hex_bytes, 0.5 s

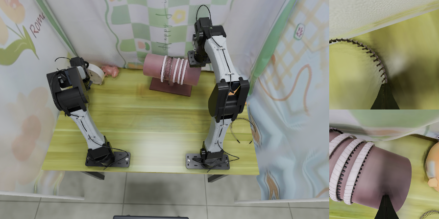R 161 676 586, -3 96 27, 99 -1 14, 0. L -447 871 558, -42 90 14, 34 1 94, 2. Camera 885, 1 89 46, 100 -2 0

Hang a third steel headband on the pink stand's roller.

800800800800800800FFF83E78F5916267A586AFFF
